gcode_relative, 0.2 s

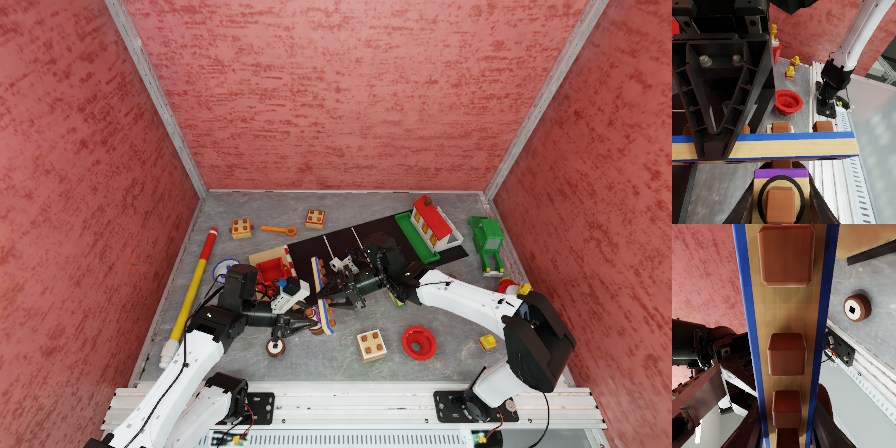R 199 77 203, -24 92 -32, -16 -37 -92, 31. L 154 104 204, 6 -94 -34, -96 -15 24, 31. Camera -119 58 886, 63 -1 -78, -1 -100 1

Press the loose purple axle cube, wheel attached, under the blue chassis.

T1 G91 G1 X0.0 Y0.0 Z0.0 A0.0 B0.0 C0.0 S0.0
T2 G91 G1 X-0.7 Y1.0 Z-0.6 A0.4 B0.8 C0.5 S0.0
